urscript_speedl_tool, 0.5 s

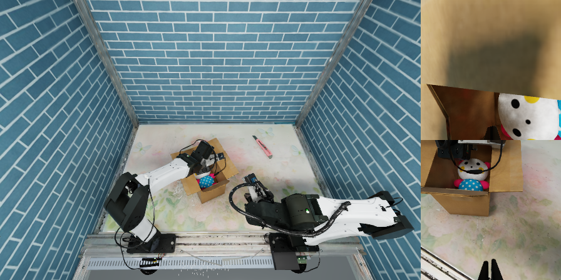R 142 632 248, -34 68 65, 88 -1 48, 0. L -32 744 477, 12 79 61, 31 55 -77, 0. Camera 880, 1 77 64, 100 -1 0

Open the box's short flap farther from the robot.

speedl(in_tool([0.000, 0.000, 0.000, 0.00, 0.00, 0.00]), a=5) # right
rq_move(255) # right
speedl(in_tool([0.009, -0.041, -0.028, 0.00, 0.00, 0.00]), a=5) # left
rq_move(255) # left
